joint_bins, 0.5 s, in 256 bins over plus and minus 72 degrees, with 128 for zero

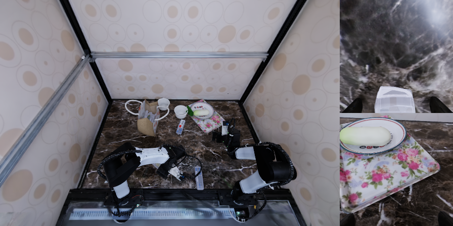R joints 2 91 24 37 0 -1, 386 -283 70, 87 5 -50, 6 -100 1, 95. L joints -60 98 53 -46 0 66, 142 77 16, 0 2 -100, -83 56 1, 74. Camera -132 73 892, 64 -1 -77, -1 -100 1

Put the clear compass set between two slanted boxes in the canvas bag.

128 128 128 128 128 128 255 128 128 128 128 127 128 190
